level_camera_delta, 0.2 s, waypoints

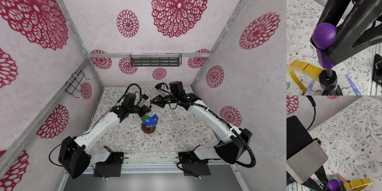R 61 495 356, -86 48 19, 39 37 84, 13. L 44 554 325, 85 47 24, 43 -34 -84, 9. Camera 799, 0 77 64, 100 0 0

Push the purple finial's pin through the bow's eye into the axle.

R500499500500500500487 L500503501500499500491
